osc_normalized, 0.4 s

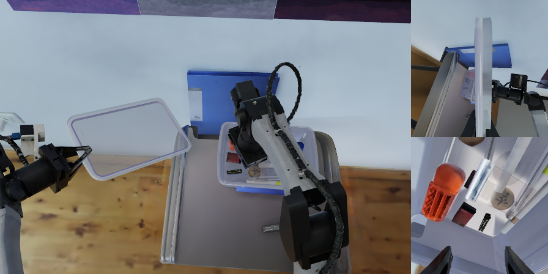R 397 -107 92, 2 7 -100, -91 -42 -5, 58. L 336 251 254, 66 -63 -42, 19 -39 90, 9. Camera 52 -23 919, 43 2 -90, 1 -100 -2

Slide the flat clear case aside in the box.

[0.018, 0.063, -0.002, -0.030, 0.049, -0.311, -0.25, 0.000, 0.000, 0.000, 0.000, 0.000, 0.000, 1.00]
